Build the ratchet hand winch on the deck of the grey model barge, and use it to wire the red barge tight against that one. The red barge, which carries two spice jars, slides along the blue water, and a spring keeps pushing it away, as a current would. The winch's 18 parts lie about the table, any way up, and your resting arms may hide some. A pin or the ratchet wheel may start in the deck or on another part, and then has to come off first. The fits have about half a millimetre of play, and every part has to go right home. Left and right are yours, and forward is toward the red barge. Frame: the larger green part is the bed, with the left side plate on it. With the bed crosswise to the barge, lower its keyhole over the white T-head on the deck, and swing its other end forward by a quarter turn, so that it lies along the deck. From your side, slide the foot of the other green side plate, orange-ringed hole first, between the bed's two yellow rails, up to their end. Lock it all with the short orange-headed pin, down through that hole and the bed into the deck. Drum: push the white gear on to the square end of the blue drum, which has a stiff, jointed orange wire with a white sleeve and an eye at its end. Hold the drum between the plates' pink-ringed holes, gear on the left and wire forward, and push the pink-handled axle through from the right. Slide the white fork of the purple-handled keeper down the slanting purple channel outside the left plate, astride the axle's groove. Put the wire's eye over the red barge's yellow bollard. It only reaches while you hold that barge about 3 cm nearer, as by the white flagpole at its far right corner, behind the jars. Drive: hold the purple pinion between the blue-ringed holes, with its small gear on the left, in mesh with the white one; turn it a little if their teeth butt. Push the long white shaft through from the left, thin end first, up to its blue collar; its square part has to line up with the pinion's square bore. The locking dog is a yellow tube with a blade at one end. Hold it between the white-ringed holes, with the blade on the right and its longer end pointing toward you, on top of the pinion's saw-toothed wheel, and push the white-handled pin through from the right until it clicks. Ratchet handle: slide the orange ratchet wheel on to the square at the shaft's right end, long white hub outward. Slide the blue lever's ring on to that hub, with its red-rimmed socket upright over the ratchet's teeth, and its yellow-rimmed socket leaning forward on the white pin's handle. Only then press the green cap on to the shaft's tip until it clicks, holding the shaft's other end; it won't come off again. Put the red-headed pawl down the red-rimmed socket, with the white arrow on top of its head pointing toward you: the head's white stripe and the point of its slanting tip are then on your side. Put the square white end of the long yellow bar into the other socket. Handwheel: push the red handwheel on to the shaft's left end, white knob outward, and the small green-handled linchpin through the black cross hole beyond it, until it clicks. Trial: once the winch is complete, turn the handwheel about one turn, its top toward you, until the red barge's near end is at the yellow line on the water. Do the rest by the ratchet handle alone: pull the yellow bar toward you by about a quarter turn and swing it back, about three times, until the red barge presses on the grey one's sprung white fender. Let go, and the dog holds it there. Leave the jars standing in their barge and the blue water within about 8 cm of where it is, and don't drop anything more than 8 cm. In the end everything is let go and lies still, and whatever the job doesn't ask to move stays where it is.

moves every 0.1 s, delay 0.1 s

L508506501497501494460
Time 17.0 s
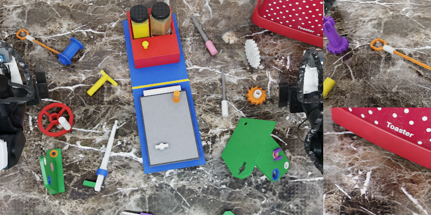C569 R583701344501549587598483508095 L414697348481544588598512515095

L516512501493502488460
L529515504488502479460
L540514508485502472473
L553511508481500465483
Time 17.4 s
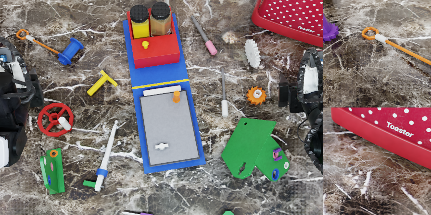C569 R583701344501549587598483508095 L418701348487552584599502514040

L560513502475498460500
L567512495469495458500
L570511489464493457500
L570508482460489459500
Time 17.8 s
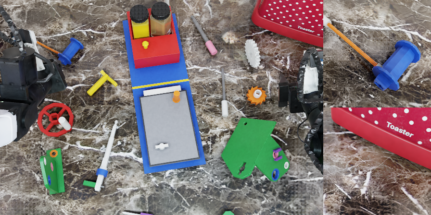C569 R583701344501549587598483508095 L437701352509568573594470516030

L569506476456486462500
L567503470453483467500
L565500467450482470500
L562497462448479475500
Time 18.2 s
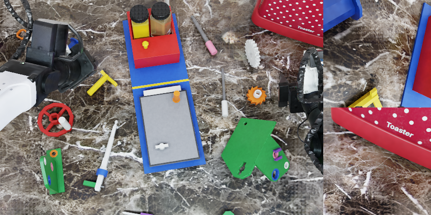C569 R583701344501549587598483508095 L460699350530582548576449540030

L559495459447478480500
L555492457447478485500
L552490456448478489500
L543490458453479494500
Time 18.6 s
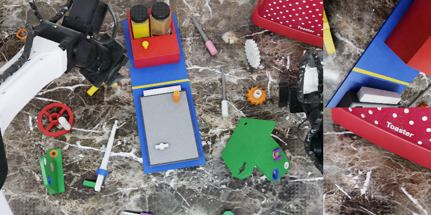C569 R583701344501549587598483508095 L481696344543589517556459572030

L537491460457481497500
L528492464463484500500
L522493469469487501500
L515495476476490502500
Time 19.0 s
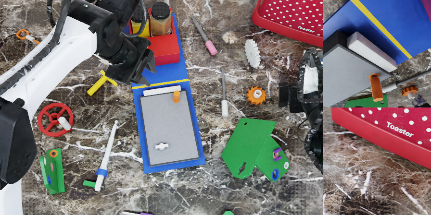C569 R583701344501549587598483508095 L495692338547588494542483589030

L511496480482493502500
L506498485487496501500
L502499487490497501500
L500500489492498501500
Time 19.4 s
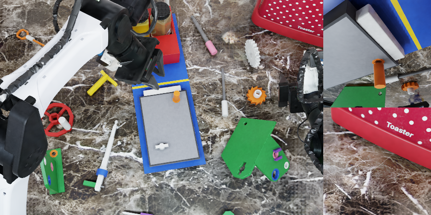C569 R583701344501549587598483508095 L498691335547587487537494593030

L500500491493499501500
L500500491494499501500
L501500492494499501500
L501501493495499501500
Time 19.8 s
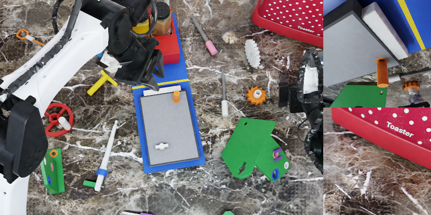C569 R583701344501549587598483508095 L498690334547587485536496593030

L501501495496500500500
L500500497
L500500499
hold
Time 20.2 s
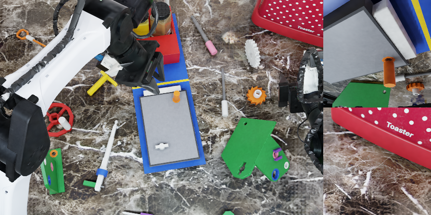C569 R583701344501549587598483508095 L499691332547586482536500593030

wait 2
L505504504501499500500
L510509506502499499500
L516515507
L520520508503499498500
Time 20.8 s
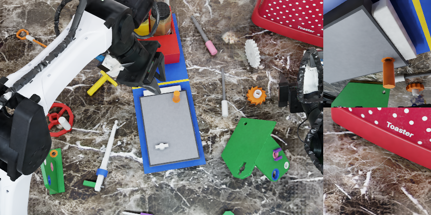C569 R583701344501549587598483508095 L500692333547586481535501594030

L520523505
L518524503
L513524500501499500500
L510522499
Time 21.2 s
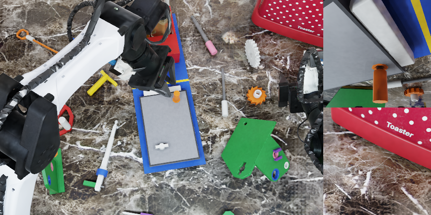C569 R583701344501549587598483508095 L506698333548586482535499594030

L506519499
L503516498500499501500
L502512499
L501509500
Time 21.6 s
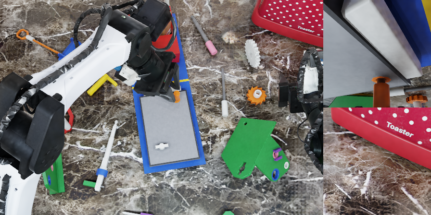C569 R583701344501549587598483508095 L508702332548586482535500594030

L500508500
L499508500
L499507499
L499507499
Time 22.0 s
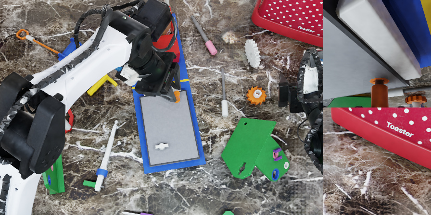C569 R583701344501549587598483508095 L508702332548586482535500594030

L499504500
L499502501
hold
hold
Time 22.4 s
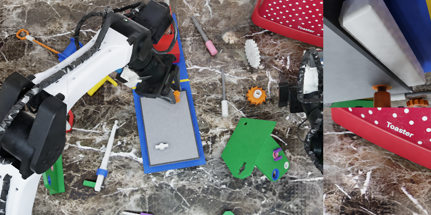C569 R583701344501549587598483508095 L508704332548586482535500594030

hold
L500500500500500500470
L500500500500500500470
L500500500500500500487
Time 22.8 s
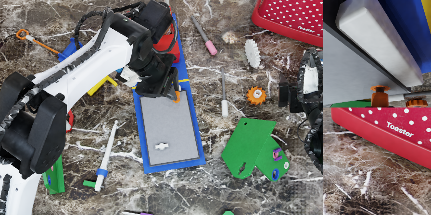C569 R583701344501549587598483508095 L508704332548586483535499594014

L500500499499500500487
L500500499499501500487
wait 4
L499494498
L497489496498500501490
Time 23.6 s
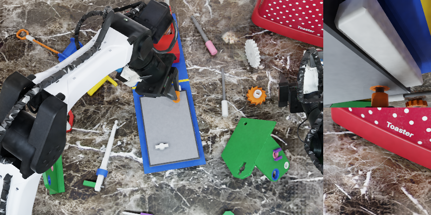C569 R583701344501549587598483508095 L508704332548586483535500594014

L497482496
L497476495
L496472496499501501490
L495470497501502501490
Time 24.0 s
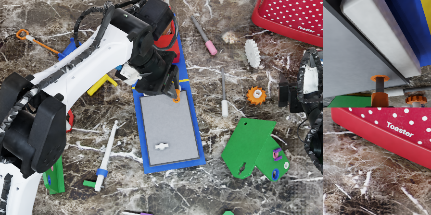C569 R583701344501549587598483508095 L508701332547586482535501594014

L490465508508505502490
L485462518516508504490
L477452534528514507490
L470445546537518510490
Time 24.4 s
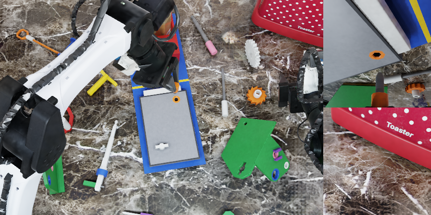C569 R583701344501549587598483508095 L507692334544589485540495591014

L461437557545521514490
L455435561549522517490
L452440563551521522490
L451443565552520526490
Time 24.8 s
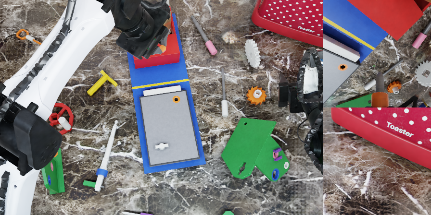C569 R583701344501549587598483508095 L498676351535593514559467574014

L450442568554517529490
L449435572557516530490
L444438569556511533490
L441442566554508536490
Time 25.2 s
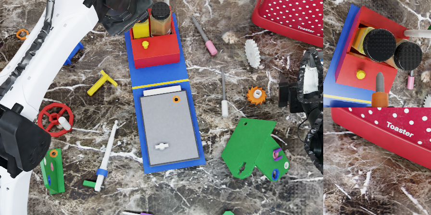C569 R583701344501549587598483508095 L484670367516588545581462544014

L441455558550503537490
L442463550547499536490
L448480539541496531490
L453490532537494525490
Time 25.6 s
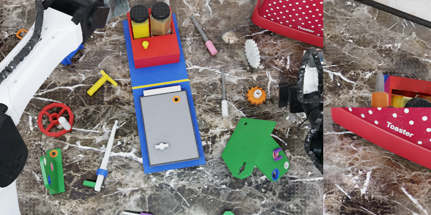C569 R583701344501549587598483508095 L466675379492571570595485526014

L466505524531495516490
L477516519527495508490
L487521515523496502490
L492529512518497500490
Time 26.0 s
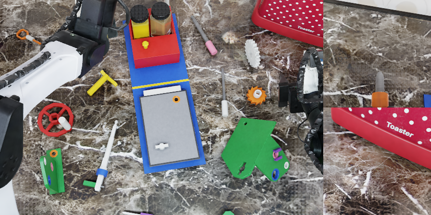C569 R583701344501549587598483508095 L456692381480558579597501525014

L493528507514497499490
L493522505513497498490
L493509507513497498490
L494503509513497498490
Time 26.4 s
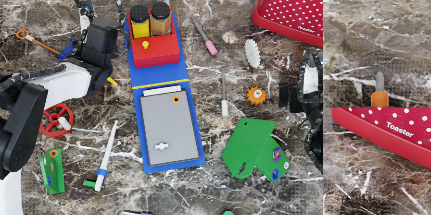C569 R583701344501549587598483508095 L455711379479557579597502524014

L495496510512497498490
L495498508509497499490
L494501505506497500490
L493504503504498500490
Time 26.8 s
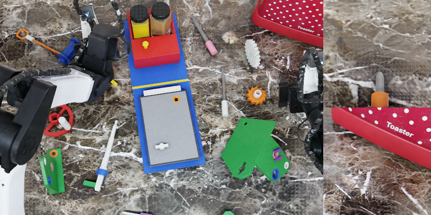C569 R583701344501549587598483508095 L455713380479552582597499526014

L493503501503498501490
L494503500
L493503499
L494503499
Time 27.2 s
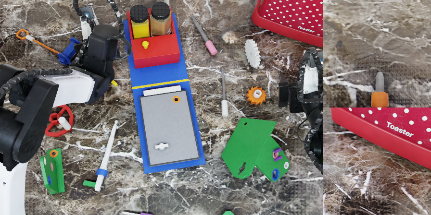C569 R583701344501549587598483508095 L455713381478551583597498526014

L494503498
L494503499
L494503498
L494503498
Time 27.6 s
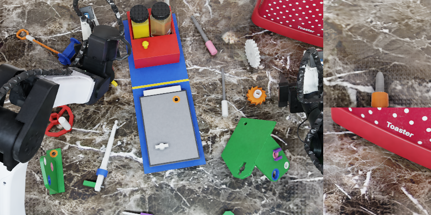C569 R583701344501549587598483508095 L455713381478550584597498526014

L494503498
L495503498
L495503498
L496503498
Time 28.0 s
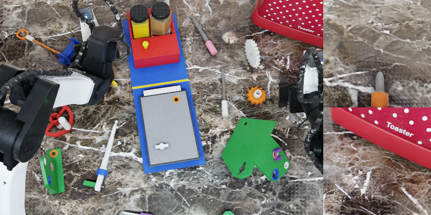C569 R583701344501549587598483508095 L454713381478549585596498526014

L497503498
L498503498
L499503498
L499503499
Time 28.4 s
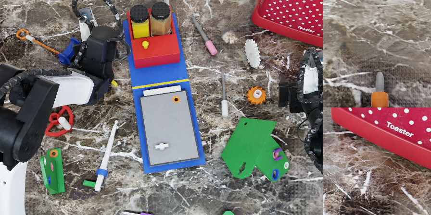C569 R583701344501549587598483508095 L454713381477549584596498527014

L499503499
L499503499
L499503499
L499503499
L499503499
L499503499
L499503499
L499503499
L500502499
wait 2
R500499499497500500495 L500500500500500500514
R500498497495500500495 L500499501500500500512
R499485498494499500500 L500499501500500500510
R499470501495499500500 L503496502
R496458497493495498500 L505495500
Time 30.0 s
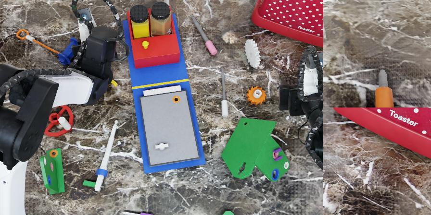C569 R583700342501554584598484509090 L452714381476550583596500528024

R492457489490492496500 L506494498
R486468474483485493500 L508493494
R480479463478479492500 L510491491
R474490449473473492500 L511488487
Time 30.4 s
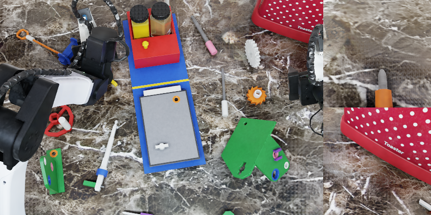C569 R582684341498557582596479517090 L452714381475550583596500528024

R470495439471469492500 L511485484
R466499428471465494500 L513483485502502498500
R464500421472462495500 L515481487502502497500
R464506419475463498500 L515481493503503497500
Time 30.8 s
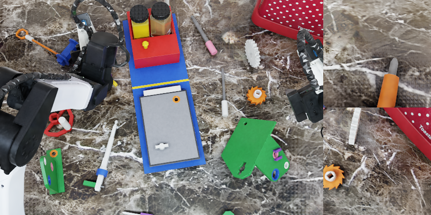C569 R576679327485575564586478546090 L451714376473550582595502530024

R465510420478464500500 L515481497504503496500
R468515428482468503500 L515482499504503496500
R472518437485472504500 L515483500504503496500
R476521447487477505500 L515482500504503496500
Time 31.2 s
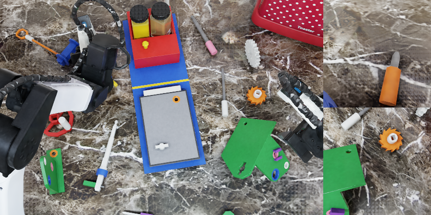C569 R568681307470586542566487574090 L451714375473551582595503530024

R479520454488481506500 L515483500504503496500
R483514465491486505500 L514483501505503496500
R486509473494489505500 L512483504505503496500
R489504482496493504500 L508483506506502496500
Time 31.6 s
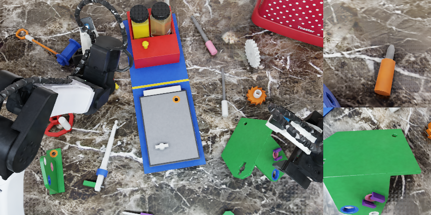C569 R564687296463588529554495584090 L453714373474552581596504528024

R491501487496495504500 L505483508506501496500
R493499490497496504500 L503484508506500496500
R493499491497497504500 L502484508506499497500
R493499492497498504500 L501486508506499498500
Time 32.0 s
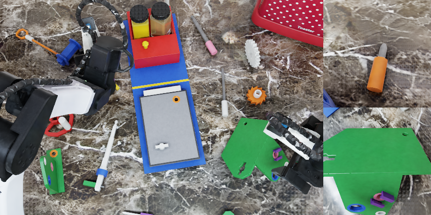C569 R563688294462589527551496586090 L455713373477553582596502526024

R493499492497498504500 L500489507505499498500
R495499493497498503500 L500492505503499499500
R496500495498499502500 L499495504
R498499498 L500496503
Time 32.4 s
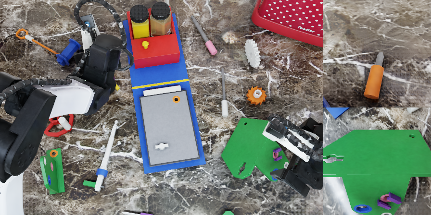C569 R562688292459588524550499587090 L455711374477550583596500526024

L500497503
L500498502
hold
L498501499
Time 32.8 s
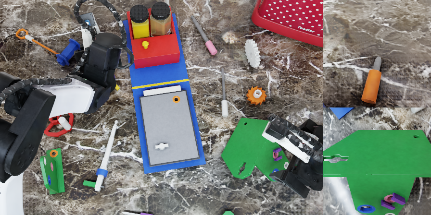C569 R562688292458588523550501587090 L456710375478549584596499526024

L498501499
L498501499
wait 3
R499504507502501500500
R497509513504502500500
R494517515504503501500
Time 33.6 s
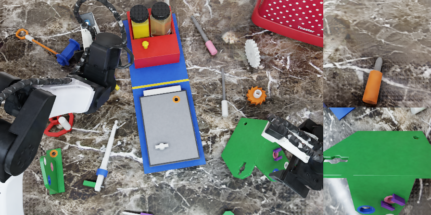C569 R561688292458588524549500587090 L456710375477549584596499527024

R492524515503503501500
R492526513502503500500
R492525513
R494522511501503499500
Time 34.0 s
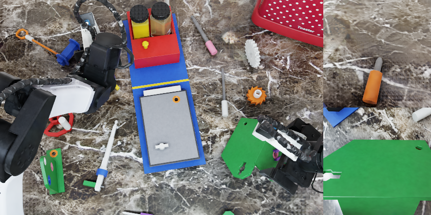C569 R558694295456586525549500587090 L456710375477549584596499527024

R496520509501503499500
R499515507501502498500
R500514504500502498500
R501511503
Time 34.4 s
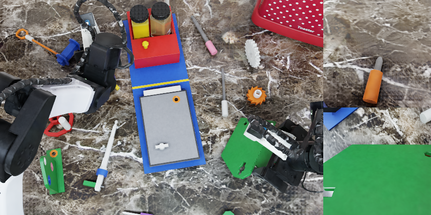C569 R555699296456587524549501587090 L456710375477549584596499527024

R502508502
R503506502
R504505502
R503506502
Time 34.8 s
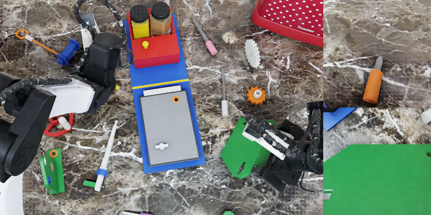C569 R555700296456587523549501587090 L456710375477550584596499527024

R503506502
R503505501
R503503500
R502502500
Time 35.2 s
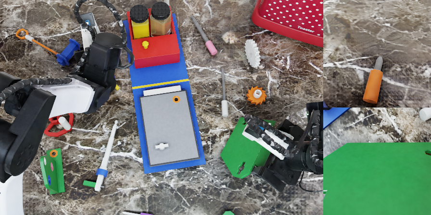C569 R555701297457587524550500587090 L456710375477550584596499527024

hold
hold
hold
R500500499500500500460
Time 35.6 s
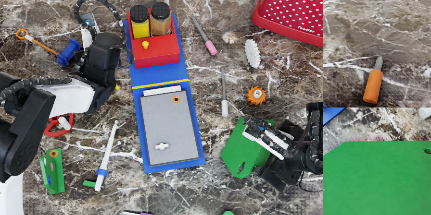C569 R556701297458587525550500586090 L456710375477550584596499527024

R500500499500500500460
R500500499500500500460
R500500499500500500460
R500500499500500500460
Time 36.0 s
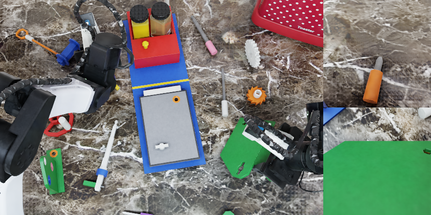C569 R556701297458587525550500586074 L456710375477550584596499527024

hold
hold
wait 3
R500494496498500500490 L502496499498502503506
R500489493496500500490 L504491498496505506506
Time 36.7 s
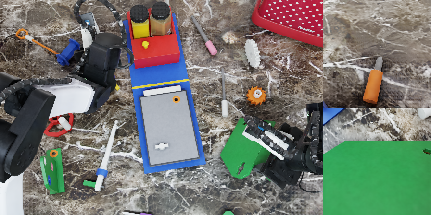C569 R556701297458587525550500586074 L456710375477550584596499527026

R498477493494503502490 L508477497494508509500
R496465496494507504490 L512464497494511512500
R488460501490516511490 L517445495494516514500
R480459503486524517490 L521433493494519516500
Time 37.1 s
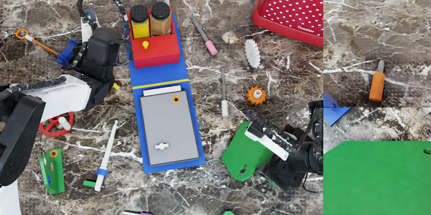C569 R556697294458588521554506584074 L456703373477551583597508521030

R473463500479530522490 L520426486493521517500
R468464498473534525490 L518425480493522519500
R466464498469536526490 L515429470492524521500
R465463498468536526490 L512433464492525523500
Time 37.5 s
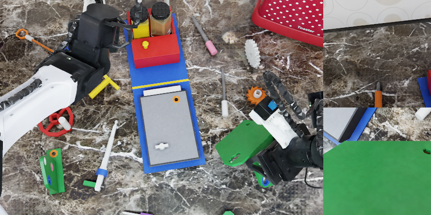C569 R550688294451585517573530562074 L461675370485549586597522504030

R465462497466535524490 L513439456493528526500
R465461496464535524490 L514442450495532529500
R466461496463533522490 L520454446498536533500
R467461496462532521490 L524463446500539535500
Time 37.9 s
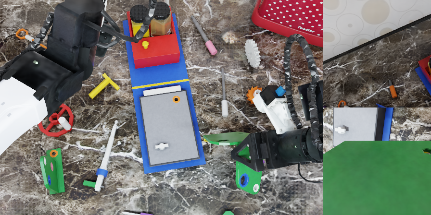C569 R541681292440579510579558519074 L464651356497548588588543480030

R468461495462529519490 L531485452503540537500
R469462495462527517490 L536504457505540538500
R472464496466523515490 L540527461506540540500
R475467496469520513490 L543535464507540540500
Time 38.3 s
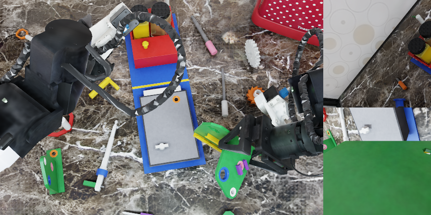C569 R534673290431572502569567473074 L471643340514545588556570455030

R479470497475516511490 L544527459509538537500
R481472497479512509490 L543515454510536534500
R484476499485508508490 L540489448512531528500
R486478500490505507490 L535472445512526524500
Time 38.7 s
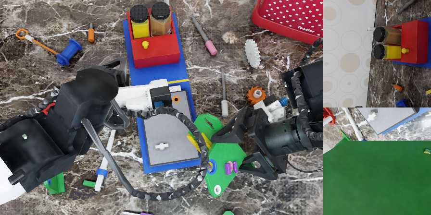C569 R529668289427568496558560445074 L485652324531550581505584446030

R489482501495502506490 L535469444514527524500
R491483501499500506490 L539468445517529523500
R492484502501499506490 L539487449520531524500
R493485502502498506490 L540503453521532526500
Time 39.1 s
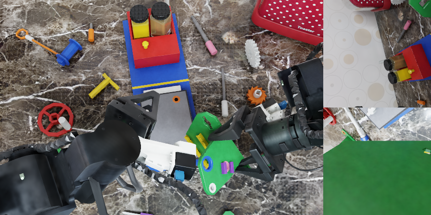C569 R528667289426567495555556438074 L499643304547546575471589464030

R493485502502498506490 L535514460520529524500
R493485502502498505490 L533519464519527521500
R494487502502498505490 L528520470517522517500
R496492502502499503490 L525518474514519513500
